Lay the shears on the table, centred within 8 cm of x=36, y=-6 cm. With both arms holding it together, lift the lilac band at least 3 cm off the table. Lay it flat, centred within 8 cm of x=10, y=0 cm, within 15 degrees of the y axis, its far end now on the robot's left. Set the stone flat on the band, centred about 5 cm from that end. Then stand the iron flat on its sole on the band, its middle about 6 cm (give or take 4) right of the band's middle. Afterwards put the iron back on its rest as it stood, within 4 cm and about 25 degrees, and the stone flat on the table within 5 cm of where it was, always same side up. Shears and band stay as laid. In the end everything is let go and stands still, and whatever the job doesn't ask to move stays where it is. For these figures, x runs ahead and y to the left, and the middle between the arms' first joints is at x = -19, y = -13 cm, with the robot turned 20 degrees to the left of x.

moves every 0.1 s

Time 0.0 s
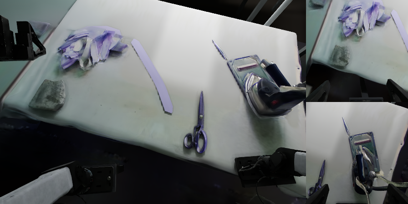C569 R610569309495589545600502506095 L432570301497589545600500506095

R490509495499501500500
R480518491499502500500
R465531483498505500490
R457535480500508500490
R453539479502511499487
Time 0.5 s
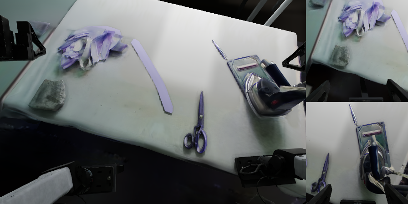C569 R597581302495592539600502508084 L432570301497589545600500506095

R453542481502515499493
R453543483502517500489
R453543485503519500493
R453544485503521501489
R452544485504521501492
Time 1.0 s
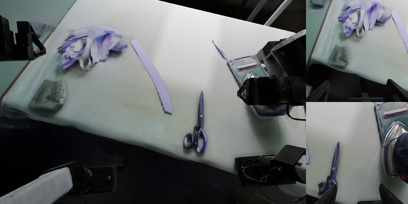C569 R574602290501594535600498502067 L432570301497589545600500506095

R452546485503521502489
R451546485503520502493
R456544487503519502491
R461543490504518503494
R475540495504514503500
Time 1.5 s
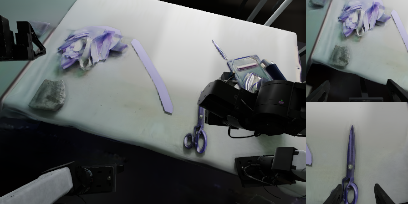C569 R556622281508594532599496488053 L432570301497589545600500506095

R486537499505511503500
R494528503505507502500
R497522504504505502500
R498512505504503501500
R500506504503502500500
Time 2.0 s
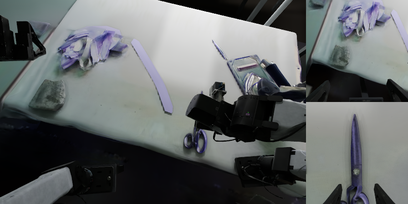C569 R553632281507594533598499481053 L432570301497589545600500506095

R501502503503501499500
R504501502502501498500
R505502501502501497500
R506502500502501496500
R506502500501501497500
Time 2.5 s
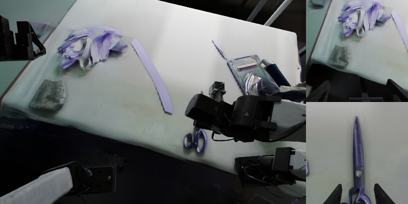C569 R552632282507593535598500480053 L432570301497589545600500506095

R504501499
R503500500
hold
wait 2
R501503497
R500505496
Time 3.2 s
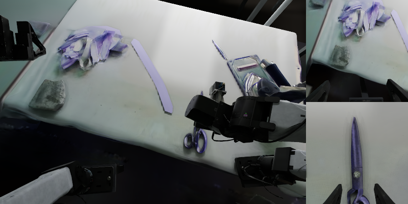C569 R553632282508593536598499480053 L432570301497589545600500506095

R499506495
R497507495500500500500
R496507496
R496507497
R496508498
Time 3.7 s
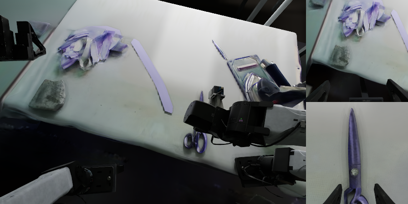C569 R553635279510593535598497480053 L432570301497589545600500506095

R496508499501501501500
R496508499
R496508500
R496509501
R496508501
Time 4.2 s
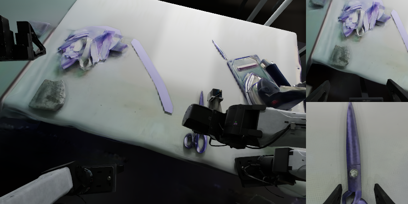C569 R553638279511593535598497479053 L432570301497589545600500506095

R496509501
R496509502
R496508501
R495508502
R495508502
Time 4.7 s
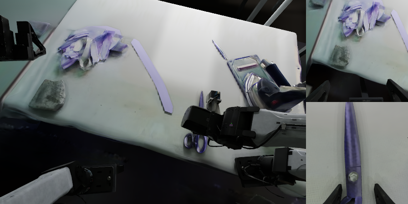C569 R553642279511593535598497479053 L432570301497589545600500506095

R496509502
R497510501
R500500500
R500500500500500500500
hold
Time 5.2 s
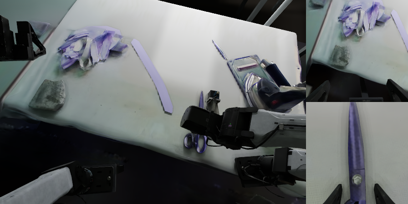C569 R552642280509592538598499479053 L432570301497589545600500506095

hold
R501500499499500500460
R501499499499500500460
R501499499499500500466
R500499499499500500478
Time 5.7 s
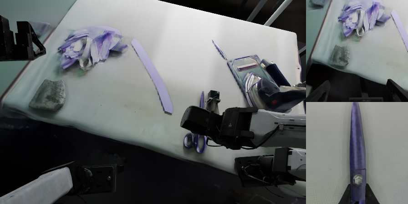C569 R553642280509592538598499479023 L432570301497589545600500506095

R500499499499500500478
R500499499500500500478
R500490499
R500481500
R499468500
R493455503501500503490
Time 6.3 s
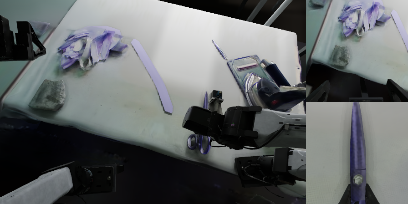C569 R555640278514592536598494479023 L432570301497589545600500506095

R490457528502500505490
R493466549501500504490
R498480572
R497489582501496501490
R492495586501492501490
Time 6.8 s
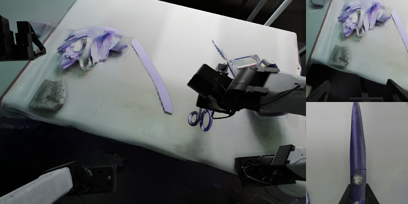C569 R557630299515593533596494472023 L432570301497589545600500506095

R487494589503490503490
R484492594504490504490
R484490596505491505490
R486490597505492505490
R488490595505492504490
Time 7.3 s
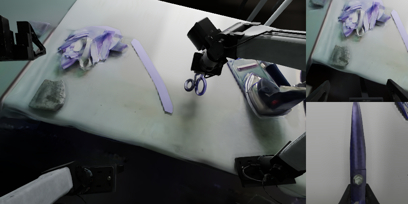C569 R556631334513594532597495475023 L432570301497589545600500506095

R491490592504493503490
R493491589504493503490
R494493580503494502490
R496494571502494502490
R496504549501495501490
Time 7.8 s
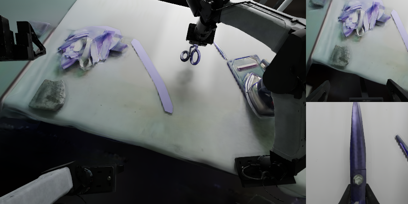C569 R554632366511593535597497477023 L432570301497589545600500506095

R497513531501495501490
R498517512500496501490
R496515509501496502490
R493510511504497503490
R492510513506498504490
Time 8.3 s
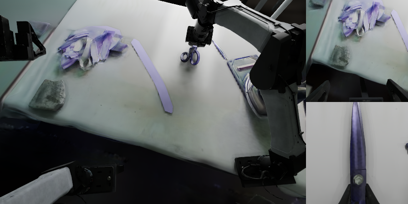C569 R556640370512594531598494479022 L432570301497589545600500506095

R492506514506498504490
R492500515506498504490
R492496514506498504521
R493496513506498503521
R493496513506498503519
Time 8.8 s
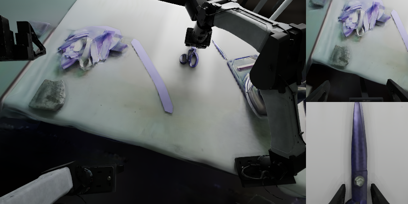C569 R555642371511594532598496479042 L432570301497589545600500506095

R494497512505498503500
R495498509504498502500
R496499505
R497500503
hold
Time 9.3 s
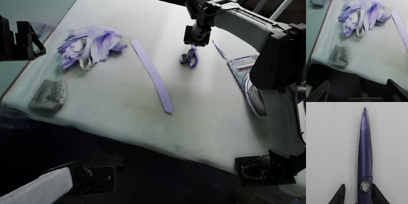C569 R554641374509593536598498481042 L432570301497589545600500506095

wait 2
R500492500
R500483500
R500471500
R500461500501500501500
R499457494501500501500
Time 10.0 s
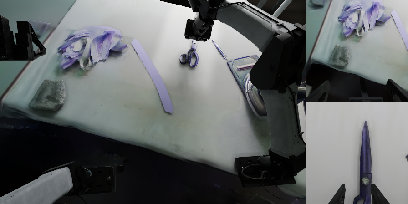C569 R553633375507592539598500481042 L432570301497589545600500506095

R499458485500499500500
R490467464496495499500
R479470447494492499500
R468480429493488499506
R461489424494486500506
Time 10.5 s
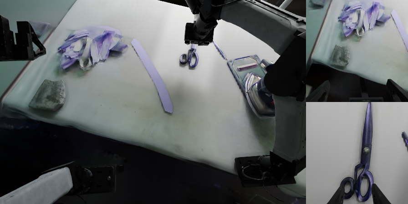C569 R548628357507595531599496490046 L432570301497589545600500506095

R461495424495486501506
R463495430497487502500
R464494433498488503500
R464494432498489504500
R464494432498489504505
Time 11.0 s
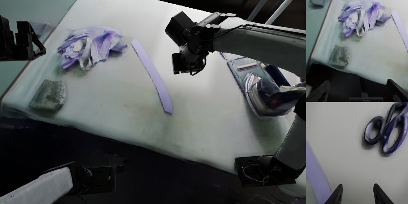C569 R534630326502597523599495513051 L432570301497589545600500506095

R464495431497490503505
R468496437497491503505
R472498441497493502500
R481505455498496502500
R487510468498499502500
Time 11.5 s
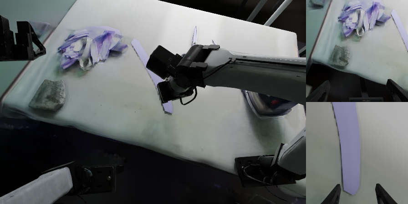C569 R523632303498598519596497528057 L432570301497589545600500506095

R494513483
R497512493500502502500
R498507498501503502500
R499503498
hold
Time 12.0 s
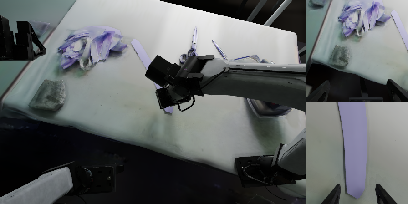C569 R521637300495598519596499529057 L432570301497589545600500506095

R500499498
R501499497
R502499497
R502499497
R502499497
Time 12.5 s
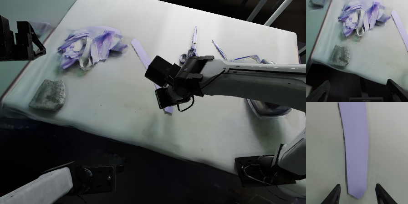C569 R521637299495598519596500527057 L432570301497589545600500506095

R502499498
R503499498
R502499500
hold
hold
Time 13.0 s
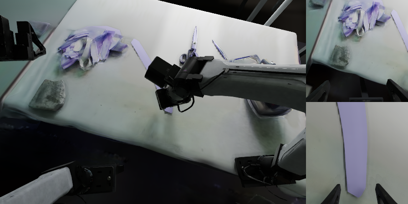C569 R521637299496598518596499527057 L432570301497589545600500506095

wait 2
R499502501
R499505502501499500500
R498507502
R498509502501499499495
R497511503501499500495
R498513502
R498516501
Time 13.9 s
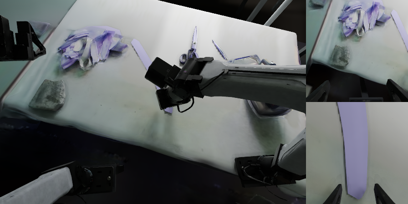C569 R521638299495598519596500527053 L432570301497589545600500506095

R499517501
R498517502
R499519501
R499520501
R499520501
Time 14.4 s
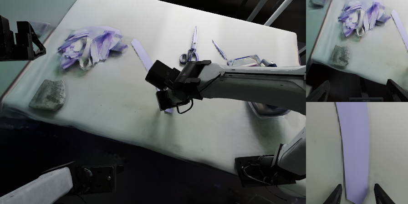C569 R521641299495598519596500527053 L432570301497589545600500506095

R499519502
R499519501
R499519501
R500519501
R500522500
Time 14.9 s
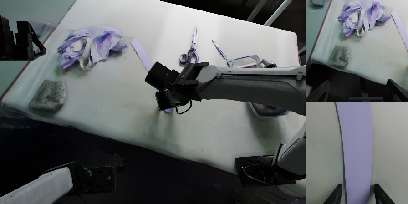C569 R520642299494598520596501527053 L432570301497589545600500506095

R502524500
R500500500500500500500
R500500500
hold
hold
R500502500500500500460
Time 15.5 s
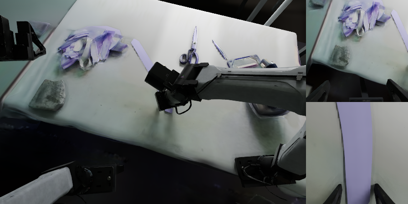C569 R520642300494598520596501527053 L432570301497589545600500506095

R500502500500500500460
R500503500500500500465
R501503500500500500465
R500503500500500500465
R500503500
R500502500
R500503500
R500502500
R500502500
R500502500
R500502500
R500502500
R508500498500498500490 L511508507499497500500
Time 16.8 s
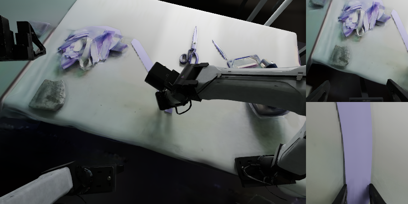C569 R520642300493598521596501527036 L432571301497589545600500506095

R515497496500496500490 L522516514499494499500
R530497492499492499490 L537528524498489499494
R540498489499488498490 L543533532498483499494
R546497488499486499490 L546538540499478500491
R545497489499485500490 L546540544500475500494
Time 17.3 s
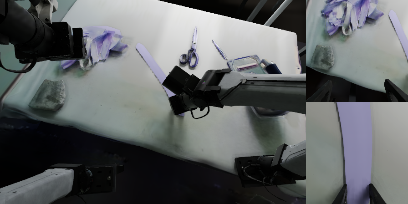C569 R533642296492598520594500535036 L452584310497593538599499512086

R540498489499485500490 L546541545501473500493
R535499490499485501490 L547539546501472500495
R526499492499487501490 L548538546502472500492
R520500494499488501490 L549535547502472500495
R510500496499491500490 L550532546504473499493
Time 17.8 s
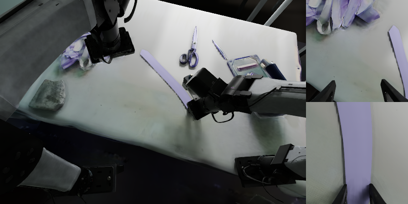C569 R546642292489598519588501547036 L476605326488595529593501536075

R505500498499494500490 L551532545503474499495
R502500498499496500490 L550534542502475500492
R502500498 L550536539500476500495
R502500498 L542538531499477501493
R502500498 L535539523498478501500
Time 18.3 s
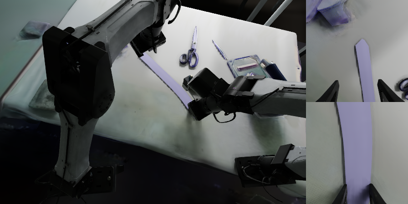C569 R547642292488597519586501550036 L500621346486595528581495558064

R502500498 L518538510496484503500
R502500499 L505538502495489505500
R502500499 L494531494495493506500
R502500499 L492524496497496505500
R502500499 L492514497499497504500
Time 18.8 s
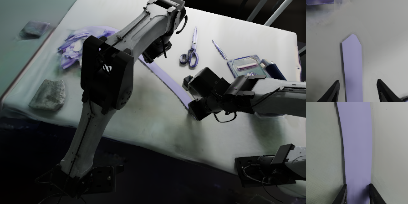C569 R547642292487598518586502551036 L506634348483596522575498566063

L493510498499498504500
L494504499500499504500
L494501500500499504500
L493501499500499504500
L493501499500499504500
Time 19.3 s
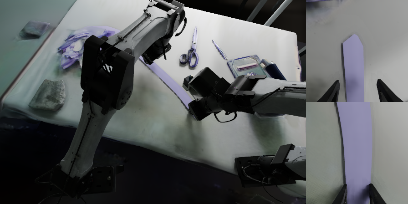C569 R547642292487598518586502551036 L505635348482596523575498566063

L494502498500499504500
L495502498499499503500
L496502497
L497502497
L499503498
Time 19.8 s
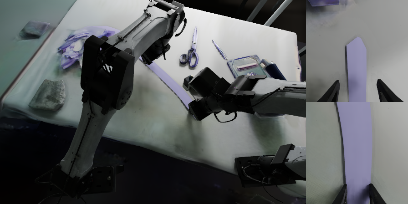C569 R547642292487598518586502551036 L504635347479595522574500567063

L500502499
hold
hold
L501498502
L502498502
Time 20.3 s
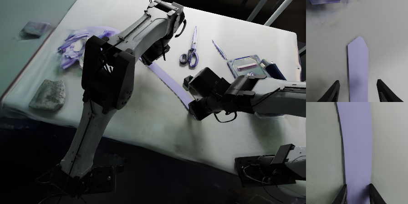C569 R547642292487598518586502551036 L504635347478595522574502567063

L501499501
hold
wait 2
L501503499500500500495
L502506498500500499495
L502508498
